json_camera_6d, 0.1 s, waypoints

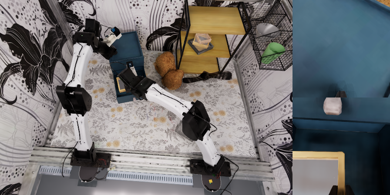R -72 -88 911, -17 -29 94, 97 -24 10, 7. L -169 -241 890, 44 -2 90, 70 63 -33, 0. Camera 922, 0 -46 -89
{"right": {"position": [-0.072, -0.088, 0.911], "rotation": [-0.195, -0.928, -0.317, 0.967, -0.236, 0.098], "gripper": 0.007}, "left": {"position": [-0.169, -0.241, 0.890], "rotation": [0.562, -0.774, -0.292, 0.701, 0.633, -0.330], "gripper": 0.000}}

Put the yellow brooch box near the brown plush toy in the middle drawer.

{"right": {"position": [-0.082, -0.092, 0.932], "rotation": [-0.124, -0.934, -0.335, 0.986, -0.154, 0.063], "gripper": 0.000}, "left": {"position": [-0.175, -0.217, 0.907], "rotation": [0.561, -0.790, -0.247, 0.708, 0.613, -0.351], "gripper": 0.000}}
